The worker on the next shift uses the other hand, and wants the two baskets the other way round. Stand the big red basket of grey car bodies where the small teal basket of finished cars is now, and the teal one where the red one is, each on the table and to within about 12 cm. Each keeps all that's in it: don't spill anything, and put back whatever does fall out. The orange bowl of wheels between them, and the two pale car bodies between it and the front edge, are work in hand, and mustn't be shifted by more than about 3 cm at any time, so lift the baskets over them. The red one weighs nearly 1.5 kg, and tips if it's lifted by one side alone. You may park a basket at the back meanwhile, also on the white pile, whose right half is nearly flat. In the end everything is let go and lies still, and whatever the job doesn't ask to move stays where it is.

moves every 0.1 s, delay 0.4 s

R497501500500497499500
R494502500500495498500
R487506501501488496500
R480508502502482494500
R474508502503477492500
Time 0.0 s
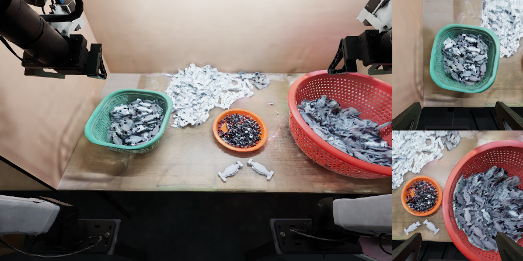C552 R583565341498587549600501501093 L435565340498588548600502499092

R471506500504474490500
R470506500505473490500
R470507500505473490500
R470508500505474490500
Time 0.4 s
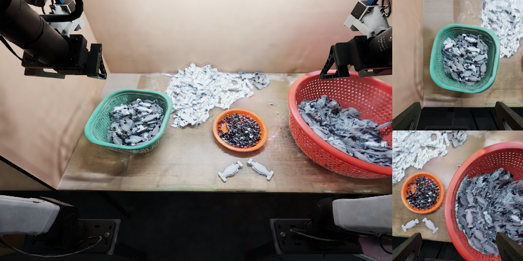C552 R578569342495588547599498515093 L435565340498588548600502499092

R469508500505474489500
R468508500506474489493
R468508500506474490493
R468509500506474490492
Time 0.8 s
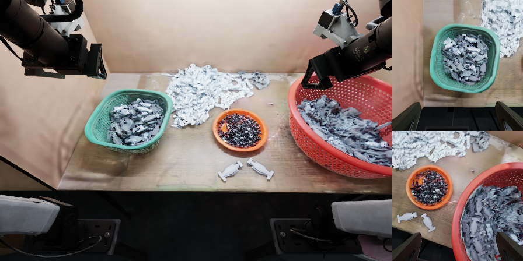C552 R570572342489587548592490539093 L435565340498588548600502499092

R468509500507474490500
R467510501507474490494
R467510500507474490500
R466511501507474490493
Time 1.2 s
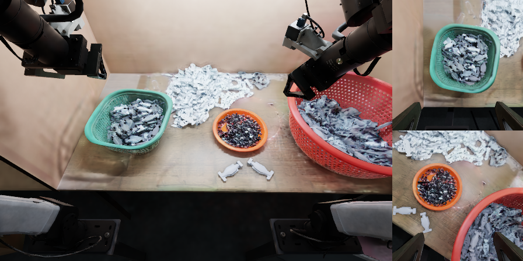C552 R558577342483586547574480564084 L435565340498588548600502499092

R465513501506474490495
R465515502506474490493
R464517503505474490495
R464518503506474490494
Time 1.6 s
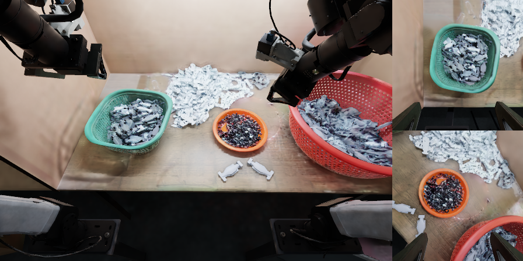C552 R547581343477585548552469580076 L435565340498588548600502499092

R464518503506474490500
R464518501506474490494
R464517502507474490500
R464517502507473490500
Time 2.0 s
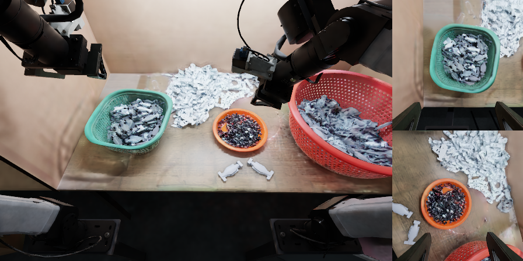C552 R536585344471584546527461588068 L435565340498588548600502499092

R465518501508473490500
R465518501508473490500
R464518501508473491500
R465518501508473491500
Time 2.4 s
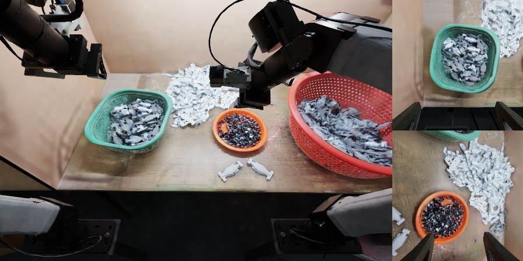C552 R525590346466583543500454589062 L435565340498588548600502499092

R464517501509473492500
R463514501509472493500
R463513501509472493500
R462511502510471494500
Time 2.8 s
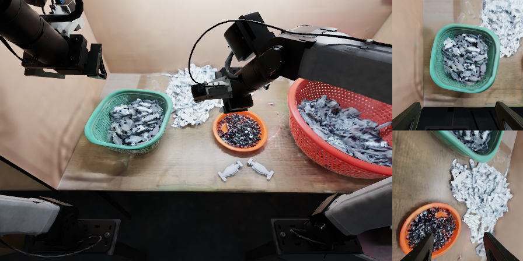C552 R515596348462583540473449581062 L435565340498588548600502499092

R461506503511471496500
R461504503511471497500
R462505502511471497500
R463506501511470497500
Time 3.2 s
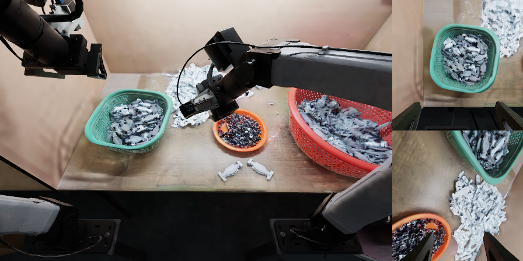C552 R507603349460584536451447570062 L435565340498588548600502499092

R464507501511470497500
R472502500508478498500
R475501500507480499500
R475500501507482500500
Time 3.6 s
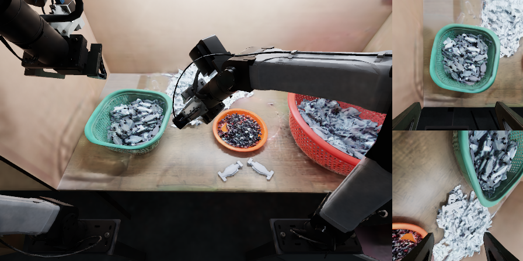C552 R497608352455583532431445546062 L435565340498588548600502499092

R475502501507483501500
R478504500505487501500
R481503500503490501500
R482501500503493501500
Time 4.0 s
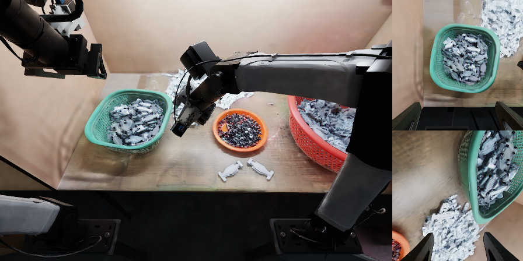C552 R491611353452583529421445529062 L435565340498588548600502499092

R482500501503494502500
R483499501502495502500
R485500501502496502500
R485500501502496503500
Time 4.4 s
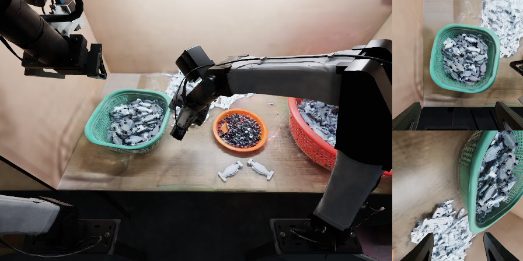C552 R488614354451583527418446520062 L435565340498588548600502499092

R487498500501497502500
R489499499500497502500
R490498499500497502500
R490497498501497502500
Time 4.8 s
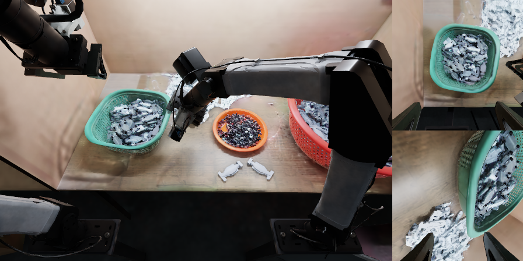C552 R486615355451583527418446518062 L435565340498588548600502499092

R490496498501497502500
R491496498501497502500
R491496498501497502500
R491496498501497502500
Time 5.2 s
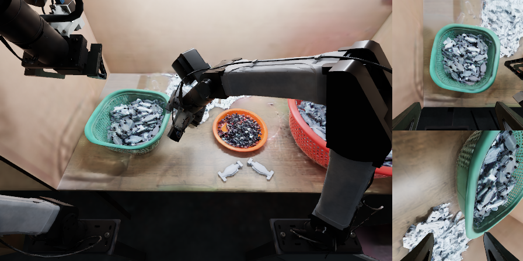C552 R485616355450582527418445517062 L435565340498588548600502499092

R491496498501497502500
R491496498501497502500
R492497499
R494497500
R496498501
R497499501
R497499501
R497499501
R497499501
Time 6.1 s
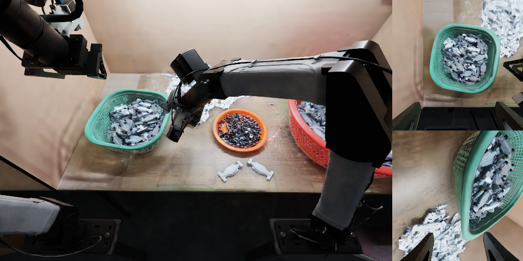C552 R484615354449582526418444515062 L435565340498588548600502499092

R497499501
R498499500
hold
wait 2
R497503503
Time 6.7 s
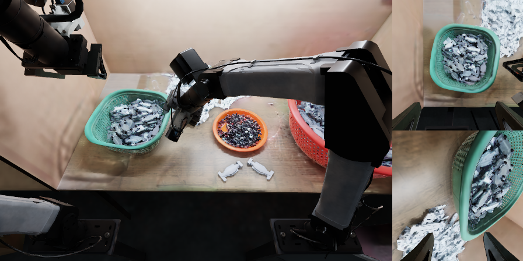C552 R483615355449582526419444515062 L435565340498588548600502499092

R494507505
R489516507500499499500
R487521507
R489518506
R492515504
R492511504
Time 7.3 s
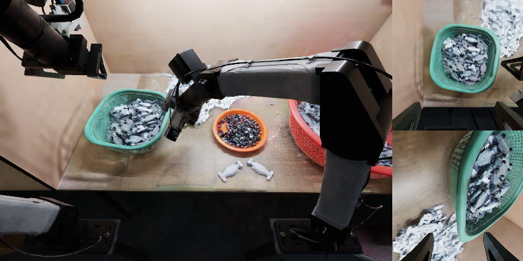C552 R481616356448581527419443514062 L435565340498588548600502499092

R492510504
R494511503501500499500
R496510503
R499507503
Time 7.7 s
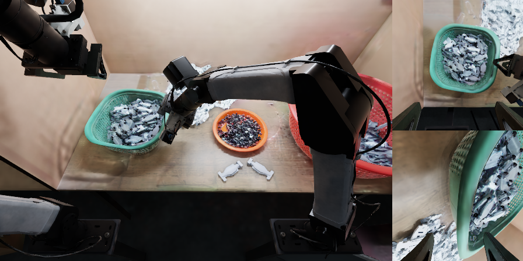C552 R477622358448582525418444514062 L435565340498588548600502499092

R499506503
R498506504
R497508504
R498508503
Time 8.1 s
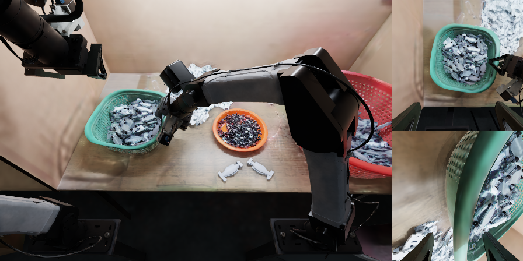C552 R475626358448582525418444513062 L435565340498588548600502499092

R500506502500501499460
R502503503501501499460
R502501503501501499460
R502502502501502499477
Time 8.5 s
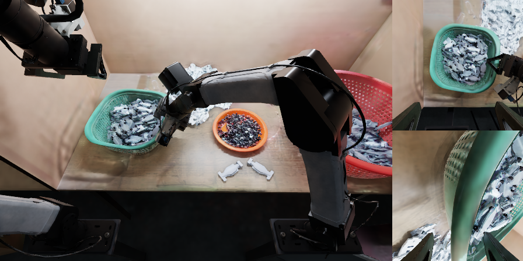C552 R473628359447581525418444512062 L435565340498588548600502499092

R504503502500502498487
R504503502500502498487
R504503502500501498487
R504503502
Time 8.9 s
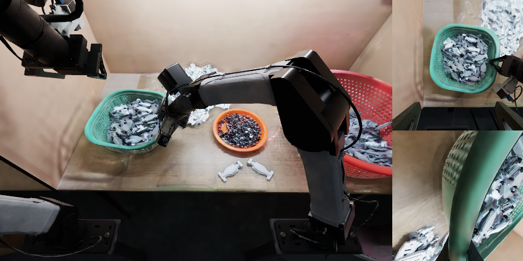C552 R473628359447581525419443512014 L435565340498588548600502499092

R504503502
R504503502
R504503502
R503503502
R503503502
R503503502
R504503502
R503503502
R503503501
R503503501
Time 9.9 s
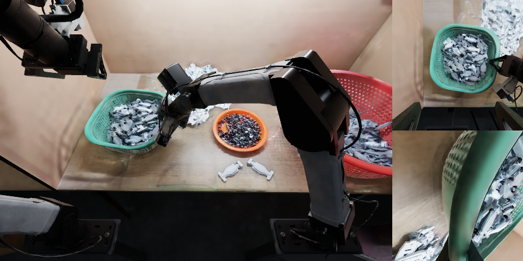C552 R473628359447581525419443512014 L435565340498588548600502499092

R503503501
R503503501
R503503501
R503503501
R503503501
R503502501
R503502501
R502502501
R502502501
R502502501
R502502501
R502502501
R502502501
R502502501
R500498501501501501490
R498493502501500502490
R493480503502499505490
R487467504503499509490
R485453505504498511490
R484439507505498514490
R487426508506497515490
R489414508506497517490
R494402510507496518490
R498391512508496520490
R501382512510498521490
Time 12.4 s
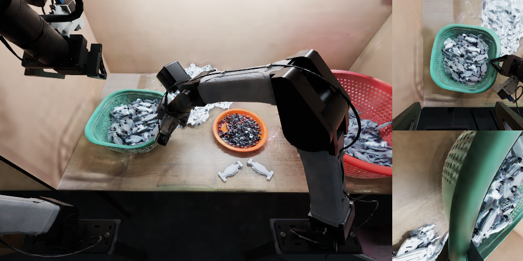C552 R473626359449582524418445513014 L435565340498588548600502499092

R503374512512499523490
R507372510513504524490
R513374509514508524490
R522383508513515522490
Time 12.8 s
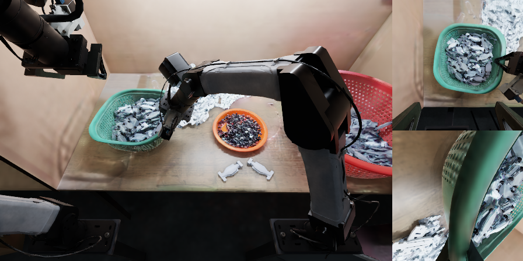C552 R479622360453586520415450516014 L435565340498588548600502499092

R531394509512521521490
R538408509510525519490
R544421508508527517490
R544432508508528515490
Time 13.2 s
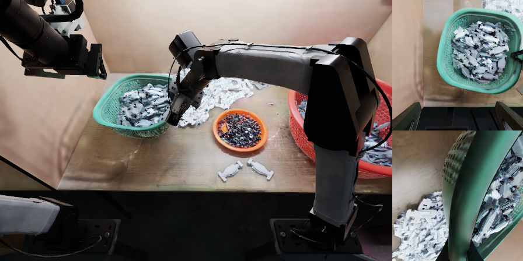C552 R486606363452583528418446521014 L435565340498588548600502499092

R543437508508529515490
R541440509510529515490
R541440511511529515490
R540442513512530515490
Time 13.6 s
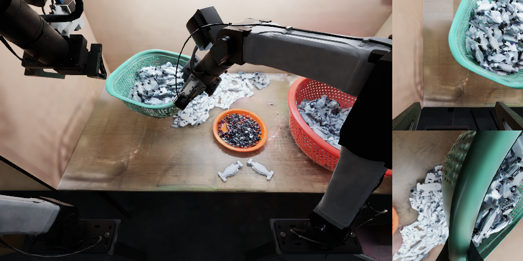C552 R500596366460582542427444538014 L435565340498588548600502499092

R541445515513531514490
R541450516514531513490
R541454517514532513490
R541459519515532512490
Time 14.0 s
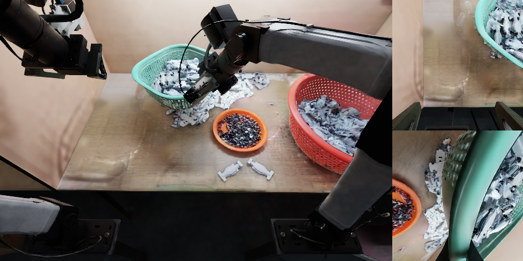C552 R511595368472582549437446555014 L435565340498588548600502499092

R541462522516533512490
R541468525517533511490
R540473529517534510490
R539482531517534508490
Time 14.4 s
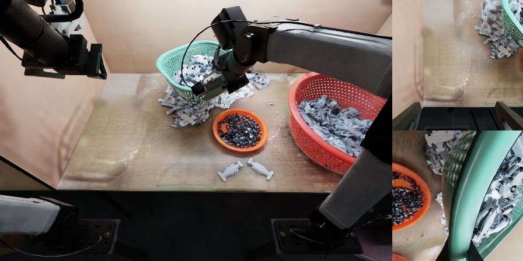C552 R524597371490582556455446571014 L435565340498588548600502499092

R538493533515533507490
R533499530514529506490
R529501526514525506490
R519496520516519507490
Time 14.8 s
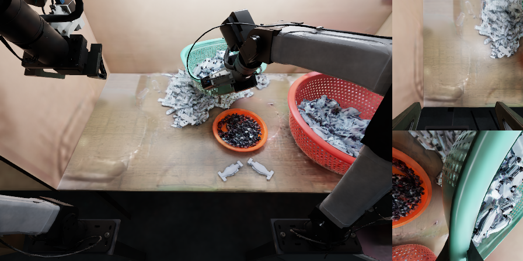C552 R535599377505579560477442578014 L435565340498588548600502499092

R512493516516513508490
R508489511516509509490
R507489510515507510490
R506490508513506510490
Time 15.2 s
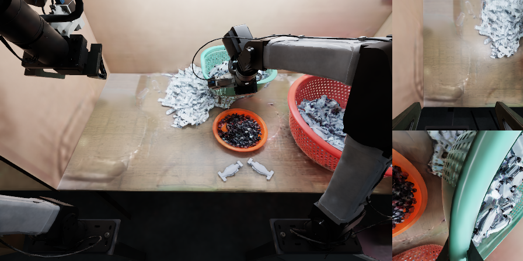C552 R542610382517579559493442581014 L435565340498588548600502499092

R505489506512505510490
R503489505510504510490
R501491504509503510490
R502496500506501509490
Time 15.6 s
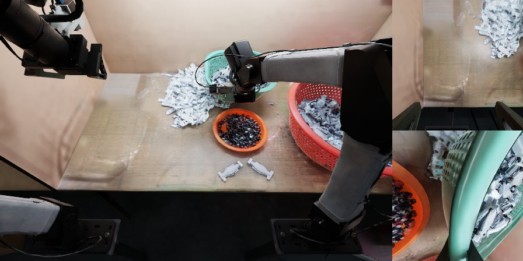C552 R544620382516578560499439579014 L435565340498588548600502499092

R502501496503500507490
R501501495501499505490
R501502494499499504490
R501501494499499504490
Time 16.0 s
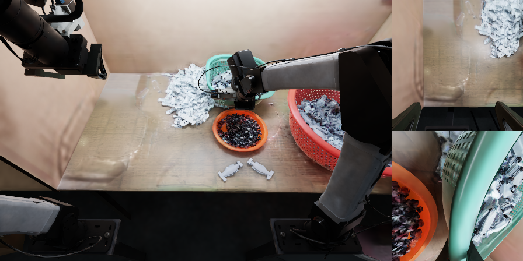C552 R544625382512578562504437578014 L435565340498588548600502499092

R501501495500499504490
R502501495500499504490
R502501495500499503490
R502501495499499504490
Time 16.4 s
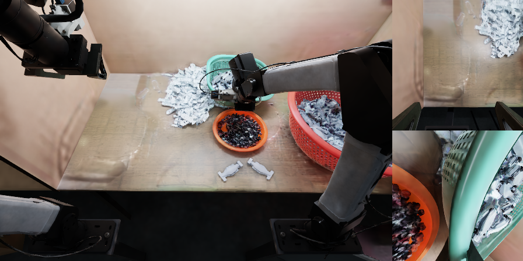C552 R544626381511577562505437577014 L435565340498588548600502499092

R502501495499500504490
R502501495500500504490
R502501495500500504490
R502501495499500504540
R502501495499500504540
R501500495500499504538
R499500495500499503513
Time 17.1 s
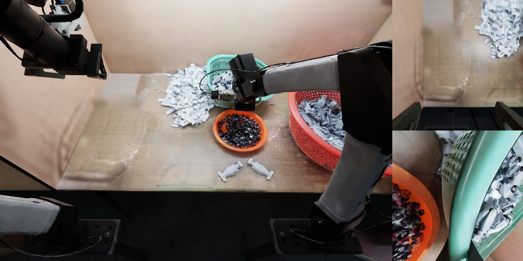C552 R544626381511577563505437577014 L435565340498588548600502499092

R499499495500499504506
R498498497500499504500
R498498496500499504500
R498497497501499504500
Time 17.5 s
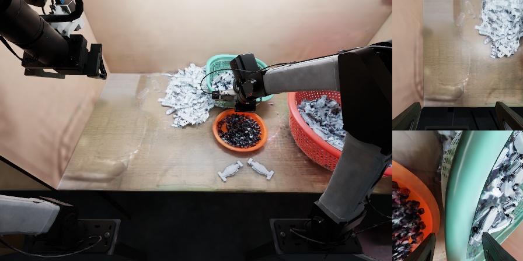C552 R545627381511578562505437578061 L435565340498588548600502499092

R498491492501499503500
R498485487501499502500
R498471476500501502500
R499454468502502503500
R500443467504507507500
R503444468503512511500
R509454471500518514500
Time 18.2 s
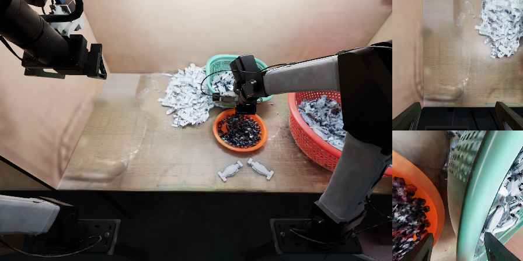C552 R547627377514581557503442581064 L435565340498588548600502499092

R510457477501521517500
R511457481502524519500
R512458481502525520500
R514460482501526520500
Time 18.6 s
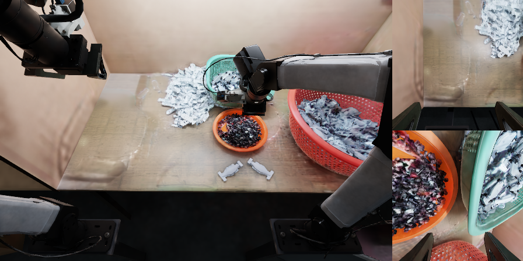C552 R550615364518585550509448585064 L435565340498588548600502499092

R514463482501527520500
R513466483501527519500
R513468482501527519500
R514471483501527518500
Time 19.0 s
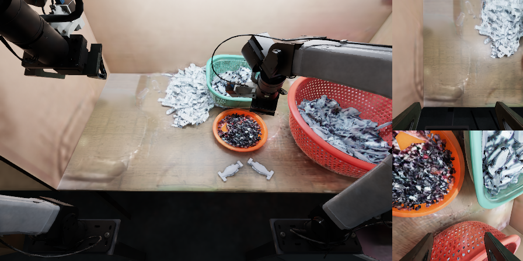C552 R554607357521589541529454584064 L435565340498588548600502499092

R513472483501527517500
R512475484501527516500
R511478484501528516500
R511481485501528515500
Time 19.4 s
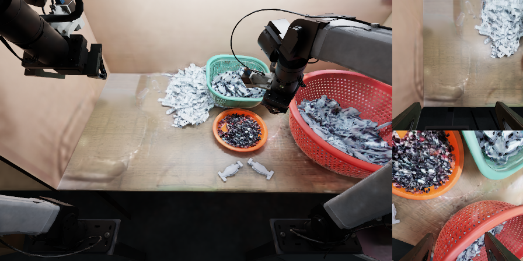C552 R561600350522593528554465576064 L435565340498588548600502499092

R510484486500528514500
R508488487500528513500
R507492489499528512500
R505499490499526511500
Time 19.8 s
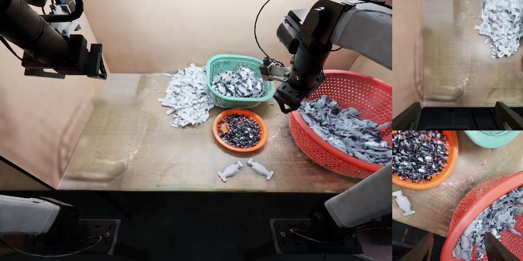C552 R567596344520597516575474561064 L435565340498588548600502499092

R503504493499523510500
R499504495500517508500
R497507495500512507500
R496508496500509506500
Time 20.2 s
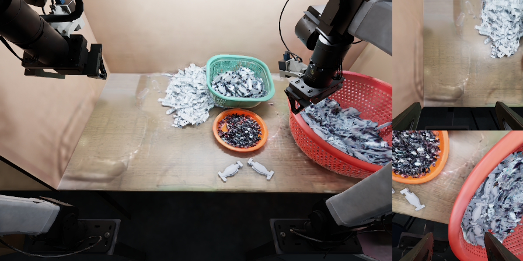C552 R572593340515599506591484537064 L435565340498588548600502499092

R497511494499507505500
R496511496500506505500
R496509497501505505500
R496508498501505505500
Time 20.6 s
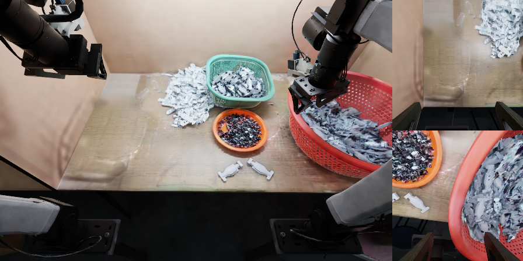C552 R573594339513599503596487526064 L435565340498588548600502499092

R496508498501504504500
R496507499502504504500
R496505499502504504500
R496503498502504504500
